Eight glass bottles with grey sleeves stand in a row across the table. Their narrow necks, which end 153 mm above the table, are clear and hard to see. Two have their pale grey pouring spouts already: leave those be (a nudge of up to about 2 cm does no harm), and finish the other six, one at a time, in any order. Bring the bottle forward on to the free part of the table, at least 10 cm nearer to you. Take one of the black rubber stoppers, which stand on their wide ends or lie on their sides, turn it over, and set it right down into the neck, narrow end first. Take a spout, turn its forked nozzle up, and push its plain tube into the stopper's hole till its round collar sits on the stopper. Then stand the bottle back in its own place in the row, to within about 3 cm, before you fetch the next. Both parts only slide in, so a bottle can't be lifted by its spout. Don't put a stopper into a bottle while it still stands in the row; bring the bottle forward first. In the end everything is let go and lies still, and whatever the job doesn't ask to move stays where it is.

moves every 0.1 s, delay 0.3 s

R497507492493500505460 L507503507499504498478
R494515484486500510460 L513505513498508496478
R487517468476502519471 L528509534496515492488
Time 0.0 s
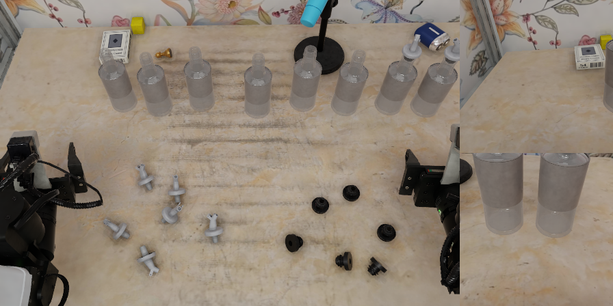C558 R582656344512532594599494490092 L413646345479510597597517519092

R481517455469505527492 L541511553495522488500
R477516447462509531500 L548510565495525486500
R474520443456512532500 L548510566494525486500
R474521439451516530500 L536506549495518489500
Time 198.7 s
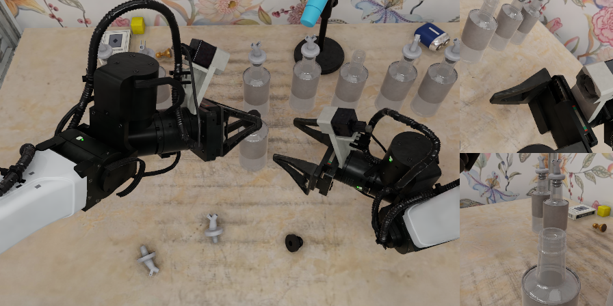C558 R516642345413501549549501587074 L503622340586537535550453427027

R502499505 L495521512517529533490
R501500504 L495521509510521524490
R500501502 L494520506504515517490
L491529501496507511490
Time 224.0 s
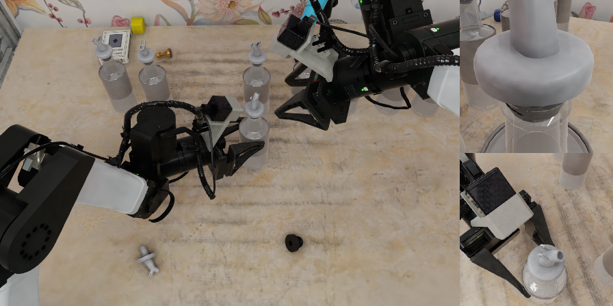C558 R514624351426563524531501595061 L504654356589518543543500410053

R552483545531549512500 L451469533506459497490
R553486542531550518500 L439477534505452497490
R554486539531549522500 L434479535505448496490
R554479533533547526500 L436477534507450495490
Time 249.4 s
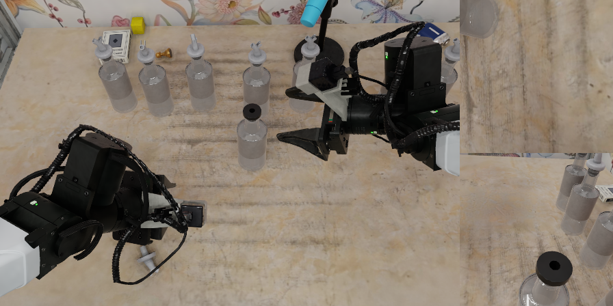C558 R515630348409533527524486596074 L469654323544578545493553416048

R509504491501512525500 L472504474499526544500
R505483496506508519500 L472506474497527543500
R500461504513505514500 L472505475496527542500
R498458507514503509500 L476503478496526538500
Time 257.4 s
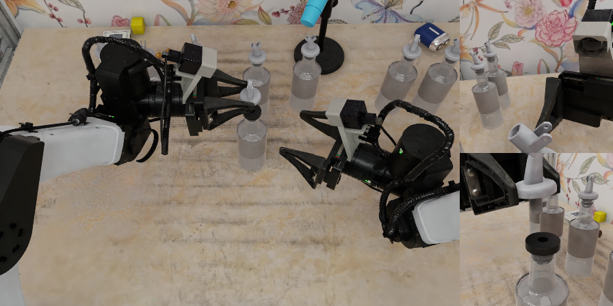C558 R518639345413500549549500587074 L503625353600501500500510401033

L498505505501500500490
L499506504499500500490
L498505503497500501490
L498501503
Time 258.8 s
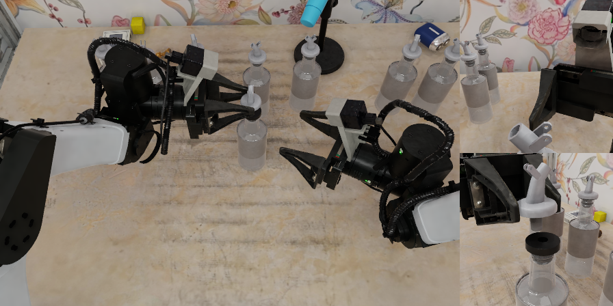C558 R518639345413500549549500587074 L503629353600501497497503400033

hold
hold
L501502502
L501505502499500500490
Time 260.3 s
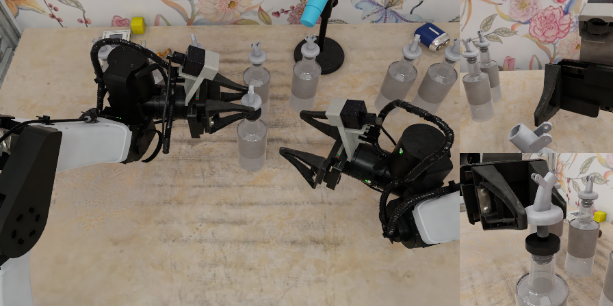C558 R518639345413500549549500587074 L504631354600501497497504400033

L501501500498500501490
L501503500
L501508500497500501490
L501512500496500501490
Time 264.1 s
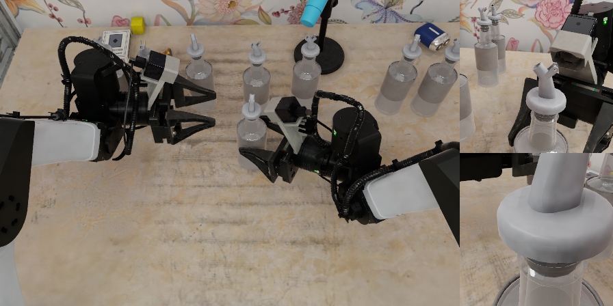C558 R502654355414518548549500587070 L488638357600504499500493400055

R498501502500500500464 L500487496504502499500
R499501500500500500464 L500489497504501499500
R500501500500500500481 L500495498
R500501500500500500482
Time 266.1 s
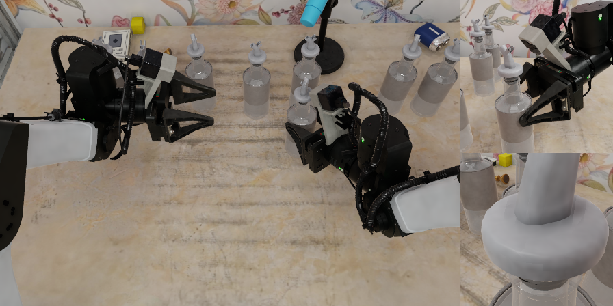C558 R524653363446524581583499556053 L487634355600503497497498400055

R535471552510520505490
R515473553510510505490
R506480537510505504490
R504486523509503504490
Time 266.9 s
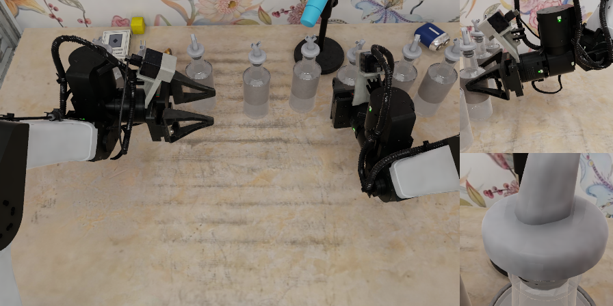C558 R550653385492520598600498509053 L487634355600503497497498400055

R507500502
R507500502
R507499502
R507499501
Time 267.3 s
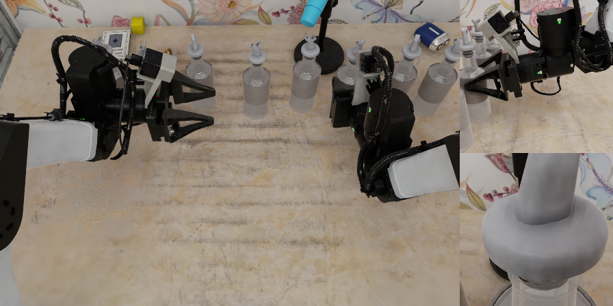C558 R550653386492519598600499508053 L487634355600503497497498400055

R507500501
R506500501
R504500500
R502499500
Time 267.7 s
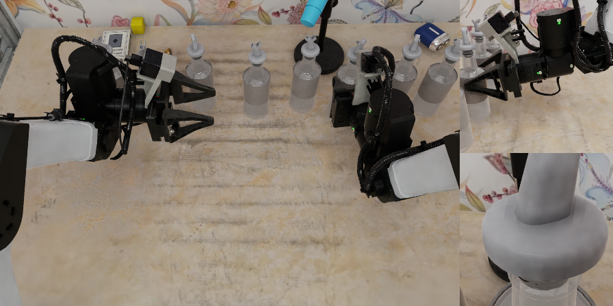C558 R550653386492518598600500508053 L487634355600503497497498400055

hold
R501500500500500500517
R501500500500500500517
R500499500500500500514
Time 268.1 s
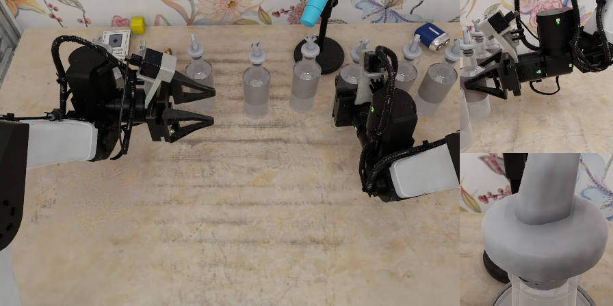C558 R552653386493518598600500507053 L487634355600503497497498400055

hold
R497499499
R497499499
R499493493501500500500
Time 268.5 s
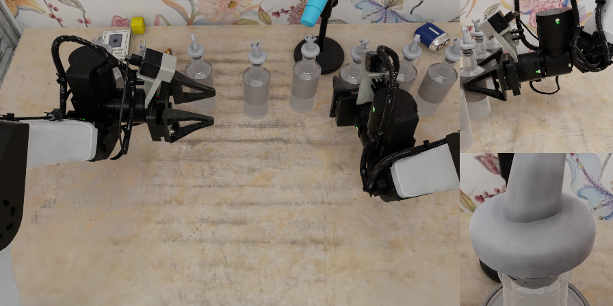C558 R552654386494518598600500506068 L487634355600503497497498400055

R500486486503500501500
R502482467504500501500
R504471453506500502500
R504466448508500502500
R501468450508500502500
R499478464506499502500
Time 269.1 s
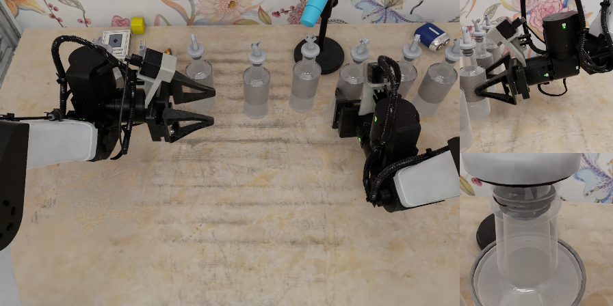C558 R554657380495523597600499505068 L487634355600503497497498400055

R498487475504499501500
R498487489504500502500
R497485494504500502500
R497482497505500502500
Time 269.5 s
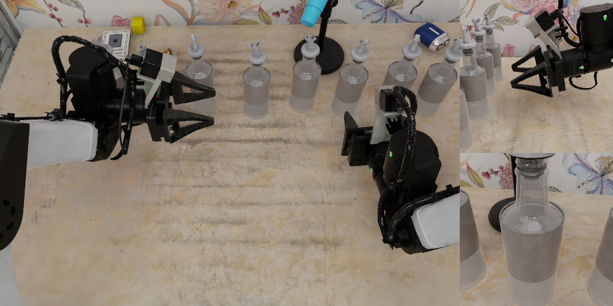C558 R555654365495522597600498506068 L487634355600503497497497400055

R497482498505499502500
R497485498505499502500
R497486498504499502500
R497487498504499502500
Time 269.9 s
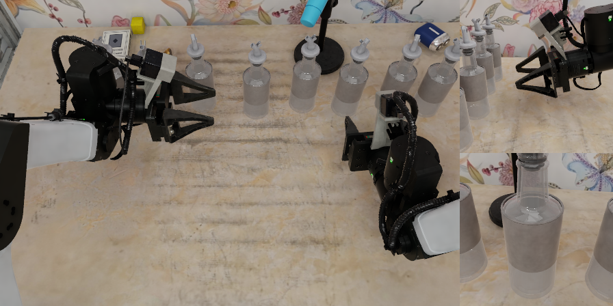C558 R555654363495523597600498505068 L487634355600503497497497400055

R498489499503499502500
R499495500
hold
hold
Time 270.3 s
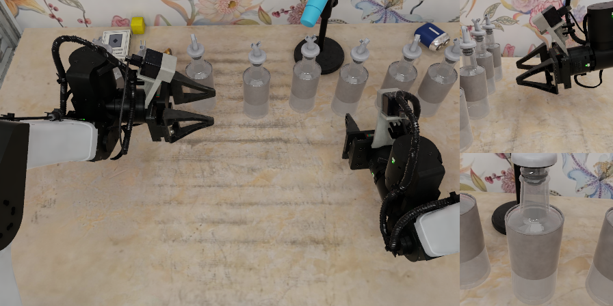C558 R554651363495519598600499506068 L487634355600503497497497400055

R499502500
R500502500
R500502500
R500502500
R501502500
R501502500
R500502500
R500502499
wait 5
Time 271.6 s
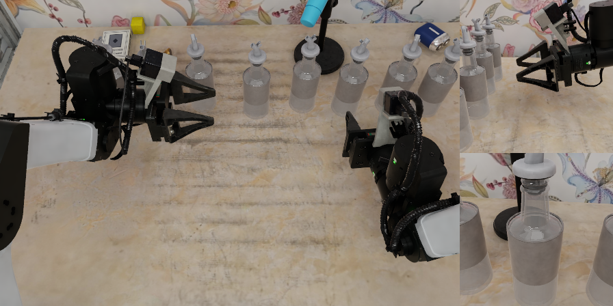C558 R554650362494518598600500506068 L487634355600503497497497400055

hold
hold
hold
hold
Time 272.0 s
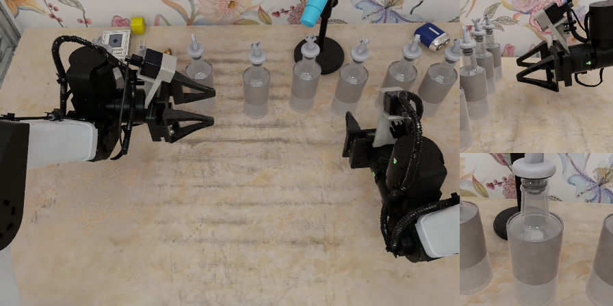C558 R554650362494518598600500506068 L487634355600503497497497400055

hold
hold
hold
hold
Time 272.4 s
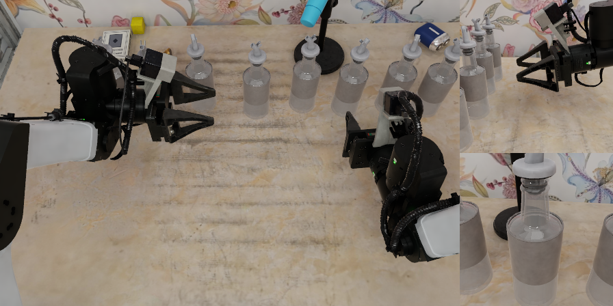C558 R554650362494518598600500506068 L487634355600503497497497400055

done
